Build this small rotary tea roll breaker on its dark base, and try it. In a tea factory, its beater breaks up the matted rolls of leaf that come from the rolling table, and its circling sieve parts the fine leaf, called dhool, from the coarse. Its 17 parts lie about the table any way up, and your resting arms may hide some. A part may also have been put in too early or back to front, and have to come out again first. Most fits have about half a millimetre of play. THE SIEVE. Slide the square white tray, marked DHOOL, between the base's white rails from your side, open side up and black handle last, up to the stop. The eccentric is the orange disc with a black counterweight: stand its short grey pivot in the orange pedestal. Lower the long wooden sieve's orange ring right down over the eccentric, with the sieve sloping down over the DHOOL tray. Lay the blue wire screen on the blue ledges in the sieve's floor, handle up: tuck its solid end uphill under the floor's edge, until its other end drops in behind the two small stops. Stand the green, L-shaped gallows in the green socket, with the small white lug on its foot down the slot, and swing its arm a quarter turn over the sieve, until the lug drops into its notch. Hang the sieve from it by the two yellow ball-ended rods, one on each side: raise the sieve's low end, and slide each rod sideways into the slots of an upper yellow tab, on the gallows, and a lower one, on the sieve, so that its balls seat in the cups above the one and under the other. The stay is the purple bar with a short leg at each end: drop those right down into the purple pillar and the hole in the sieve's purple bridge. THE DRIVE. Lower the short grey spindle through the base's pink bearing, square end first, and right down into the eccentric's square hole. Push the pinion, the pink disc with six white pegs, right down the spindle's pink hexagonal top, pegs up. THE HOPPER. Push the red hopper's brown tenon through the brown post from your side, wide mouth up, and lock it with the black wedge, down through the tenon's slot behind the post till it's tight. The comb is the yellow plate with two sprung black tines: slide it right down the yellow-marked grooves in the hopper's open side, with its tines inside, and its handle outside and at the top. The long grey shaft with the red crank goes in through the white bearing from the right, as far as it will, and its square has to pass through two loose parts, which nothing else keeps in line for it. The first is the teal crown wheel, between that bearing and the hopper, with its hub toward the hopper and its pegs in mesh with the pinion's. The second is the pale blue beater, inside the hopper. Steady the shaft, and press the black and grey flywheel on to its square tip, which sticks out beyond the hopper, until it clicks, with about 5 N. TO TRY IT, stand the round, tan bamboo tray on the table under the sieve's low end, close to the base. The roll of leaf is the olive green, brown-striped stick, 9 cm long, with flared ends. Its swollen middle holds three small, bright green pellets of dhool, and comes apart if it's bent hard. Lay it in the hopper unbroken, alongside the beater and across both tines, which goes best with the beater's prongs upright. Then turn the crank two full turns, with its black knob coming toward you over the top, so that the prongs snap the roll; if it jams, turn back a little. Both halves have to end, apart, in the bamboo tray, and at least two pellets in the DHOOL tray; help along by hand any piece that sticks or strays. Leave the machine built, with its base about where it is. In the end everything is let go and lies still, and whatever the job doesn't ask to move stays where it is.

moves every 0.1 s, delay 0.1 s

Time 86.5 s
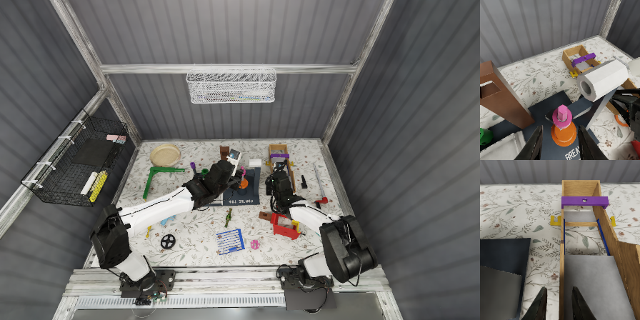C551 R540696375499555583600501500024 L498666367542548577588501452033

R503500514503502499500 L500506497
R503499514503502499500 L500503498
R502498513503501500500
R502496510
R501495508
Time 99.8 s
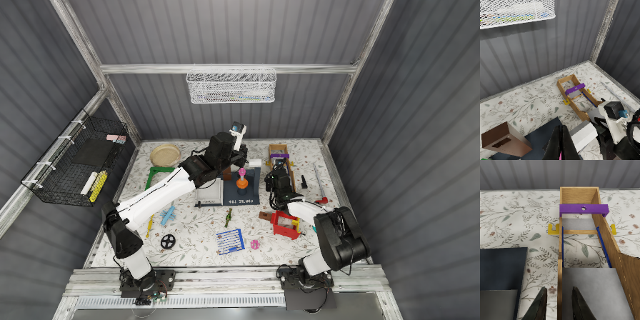C551 R541696379500553585600501499024 L504637376548537580586496450000

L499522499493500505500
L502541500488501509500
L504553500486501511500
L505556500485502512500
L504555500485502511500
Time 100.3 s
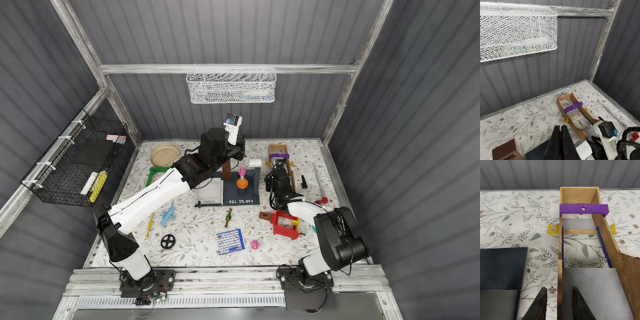C551 R541696379500553585600501499024 L503626376549526583587494451000

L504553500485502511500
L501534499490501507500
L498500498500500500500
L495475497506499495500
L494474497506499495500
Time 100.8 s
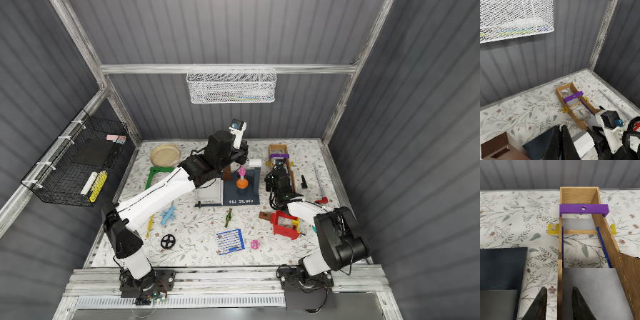C551 R541696379500553585600501499024 L506633377550532581586495449000

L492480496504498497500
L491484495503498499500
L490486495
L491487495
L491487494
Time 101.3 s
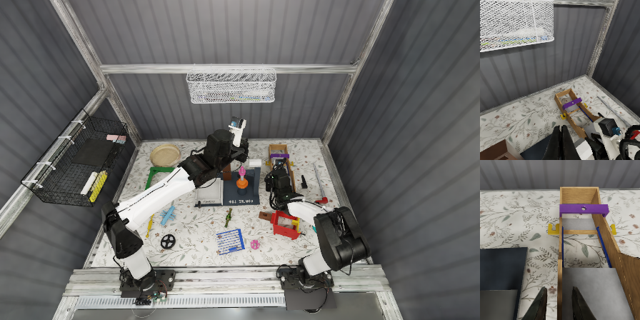C551 R541696379500553585600501499024 L506631377550529582586494450000

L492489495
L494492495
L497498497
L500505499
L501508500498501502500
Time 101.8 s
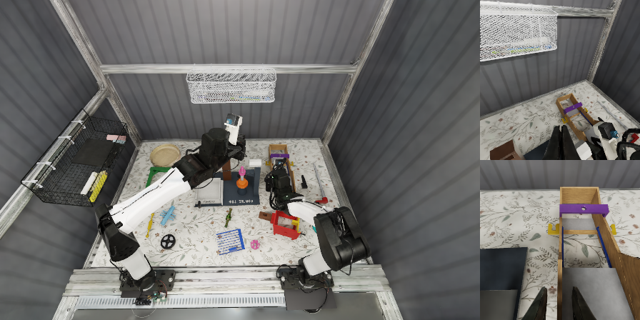C551 R541696379500553585600501499024 L503626376549526583587494451000

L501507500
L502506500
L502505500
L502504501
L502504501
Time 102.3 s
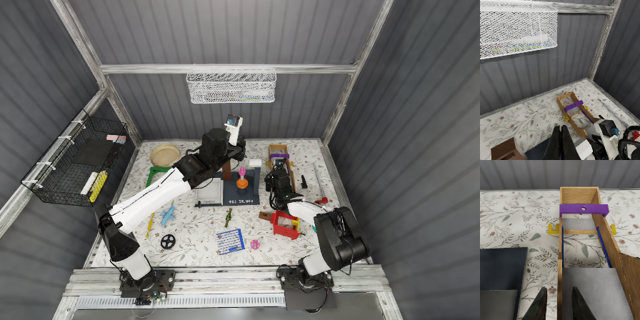C551 R541696379500553585600501499024 L503627376549527583587495451000

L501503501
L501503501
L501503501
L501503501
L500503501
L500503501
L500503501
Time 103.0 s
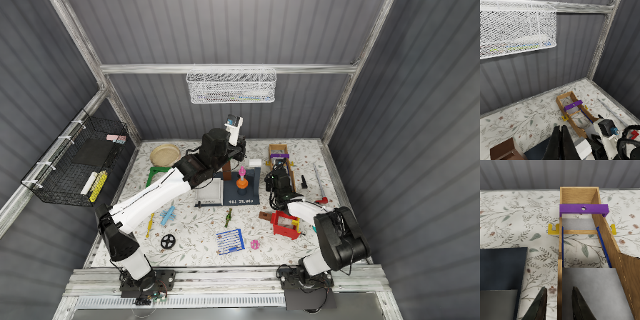C551 R541696379500553585600501499024 L503627376549527583587495450000

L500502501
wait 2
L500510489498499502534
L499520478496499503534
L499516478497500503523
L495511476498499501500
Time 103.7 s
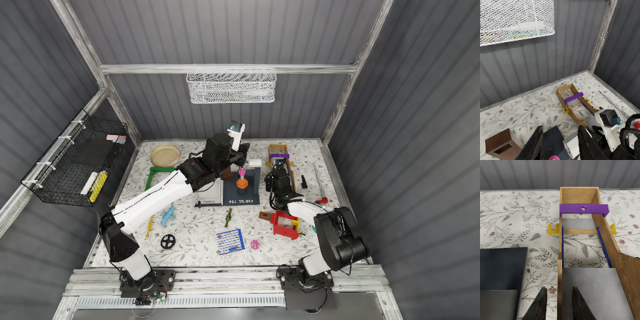C551 R541696379500553585600501499024 L505638372549536580586498449033

L490506478499497498500
L488513475499496498500
L493506481500497497500
L494508487500497497500
L493511493500496496500
